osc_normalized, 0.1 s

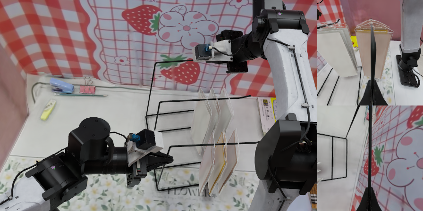R 427 -133 264, 34 57 -75, 84 17 52, 3. L 157 -33 221, 20 -94 -29, -98 -19 -4, 3. Camera -87 -29 803, 56 4 -83, 7 -100 0

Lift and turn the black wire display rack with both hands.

[0.001, 0.001, 0.019, 0.000, 0.000, 0.000, 1.00, 0.000, 0.000, 0.029, 0.000, 0.000, 0.000, 1.00]
